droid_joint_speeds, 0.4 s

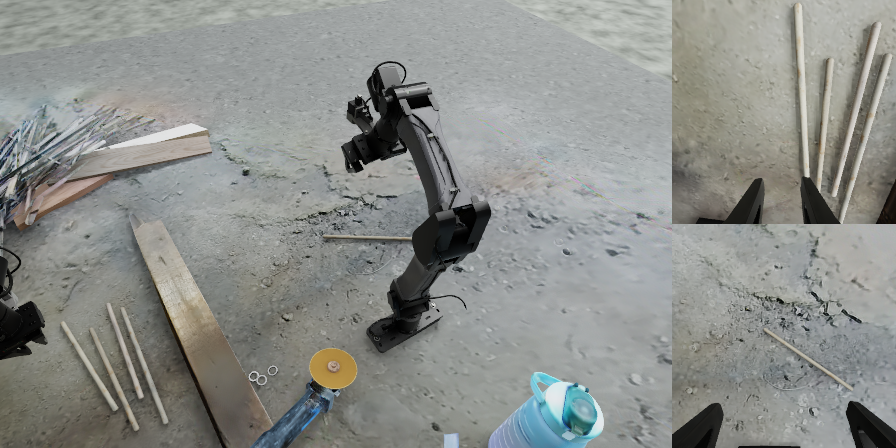R joints -13 77 102 -86 -6 -12, 275 -441 345, 49 1 -87, 2 -100 0, 92. L joints -11 94 81 -71 -1 -22, 312 346 158, 10 1 -99, 19 -98 1, 28. Camera -294 -22 902, 58 -34 -74, -51 -86 0

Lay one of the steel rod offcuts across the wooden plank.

[0.00, 0.00, 0.00, 0.00, 0.00, 0.00, 0.00, -0.07, 0.19, -0.01, 0.09, 0.04, -0.14, 0.70]
